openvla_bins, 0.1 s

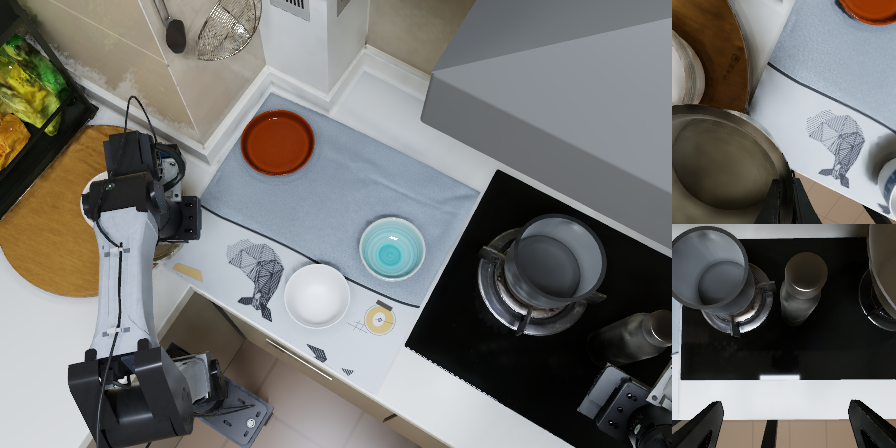R 375 219 755, 25 -10 96, 86 49 -18, 92. L -246 4 971, 7 13 99, 100 -3 -7, 10. Camera 1055, 0 -34 -94

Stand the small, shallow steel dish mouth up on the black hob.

128 128 128 128 128 128 255 144 138 125 130 132 147 0
